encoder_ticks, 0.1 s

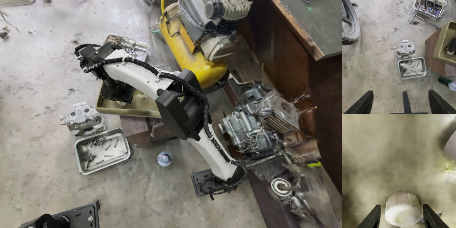R joints 38 143 124 -72 0 63, 379 27 340, 0 0 -100, -42 -91 1, 57. L joints 13 78 99 -83 7 12, 282 311 635, 49 -1 -87, -2 -100 0, 75. Camera 88 -22 928, 30 -20 -93, -25 -96 13
2480,3672,3463,1231,2049,2764,57,2191,2932,3174,1104,2125,2187,75

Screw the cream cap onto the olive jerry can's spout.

2480,3675,3470,1224,2048,2764,15,2191,2932,3174,1104,2125,2187,52
